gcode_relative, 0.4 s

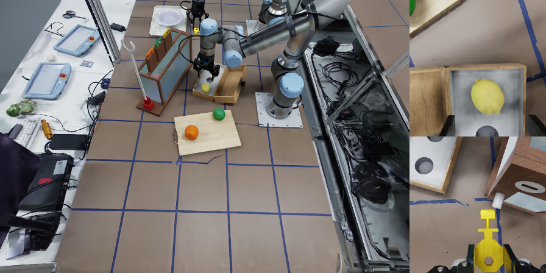R 498 -97 192, 6 27 -96, 100 -4 5, 35. L 432 251 130, 0 0 -100, 94 -34 0, 79. Camera 457 1128 1017, -2 -49 -87, -100 -2 4

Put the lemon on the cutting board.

T1 G91 G1 X8.7 Y6.0 Z-0.4 A2.4 B0.8 C-8.3 S0.0
T2 G91 G1 X-0.2 Y-0.1 Z-0.6 A0.1 B0.2 C0.0 S79.4
